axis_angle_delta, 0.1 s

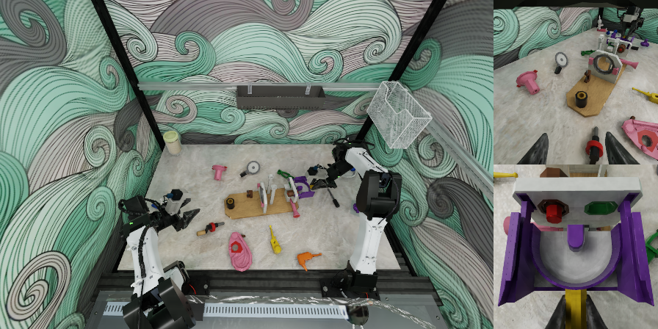R 392 -232 92, -10 60 -79, 99 17 0, 18. L 231 273 194, 65 -67 -36, -71 -70 1, 58. Camera -132 66 861, 65 1 -76, 1 -100 0

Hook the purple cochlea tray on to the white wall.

right position: 0.1 0.5 0.1; rotation: 0.31 -0.74 -0.60 0.3; gripper: 0.0
left position: 0.0 0.0 0.0; rotation: -0.40 -0.68 -0.61 0.1; gripper: 5.9
